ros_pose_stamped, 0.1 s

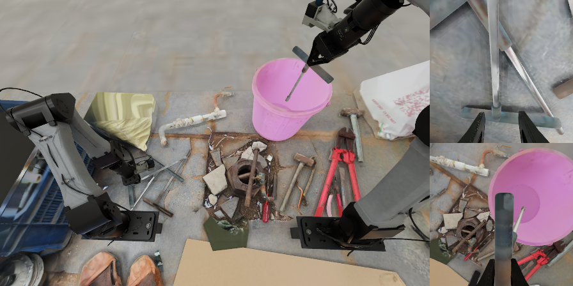R 437 -246 530, 33 20 -92, 55 -83 1, 19. L 210 428 69, -3 -1 -100, -87 -49 3, 39. Camera -13 10 863, 47 5 -88, 3 -100 -4
right_pose: {position: {x: 0.4368, y: -0.2463, z: 0.5296}, orientation: {x: -0.938, y: -0.284, z: -0.191, w: 0.051}}
right_gripper: {position: 0.0189}
left_pose: {position: {x: 0.2097, y: 0.4281, z: 0.0688}, orientation: {x: 0.863, y: -0.505, z: -0.012, w: 0.010}}
left_gripper: {position: 0.0390}

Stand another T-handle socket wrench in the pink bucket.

right_pose: {position: {x: 0.4686, y: -0.2543, z: 0.4628}, orientation: {x: -0.895, y: -0.421, z: -0.146, w: 0.029}}
right_gripper: {position: 0.0000}
left_pose: {position: {x: 0.2169, y: 0.4266, z: 0.0453}, orientation: {x: 0.858, y: -0.513, z: 0.006, w: 0.013}}
left_gripper: {position: 0.0384}
